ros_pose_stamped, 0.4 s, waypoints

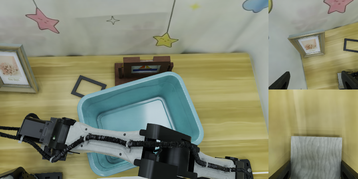R 137 234 14, 5 39 -92, 99 -14 0, 80. L 292 360 278, 56 -5 -82, -26 -96 -12, 93. Camera 59 -5 726, 32 -5 -95, -6 -100 3
right_pose: {position: {x: 0.1366, y: 0.2343, z: 0.0142}, orientation: {x: -0.739, y: -0.643, z: -0.149, w: 0.132}}
right_gripper: {position: 0.0797}
left_pose: {position: {x: 0.2925, y: 0.3603, z: 0.2775}, orientation: {x: -0.944, y: 0.142, z: -0.296, w: 0.020}}
left_gripper: {position: 0.0930}

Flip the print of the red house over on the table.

right_pose: {position: {x: 0.1369, y: 0.2369, z: 0.0129}, orientation: {x: -0.737, y: -0.642, z: -0.158, w: 0.140}}
right_gripper: {position: 0.0940}
left_pose: {position: {x: 0.2927, y: 0.3593, z: 0.2775}, orientation: {x: -0.945, y: 0.139, z: -0.296, w: 0.020}}
left_gripper: {position: 0.0940}
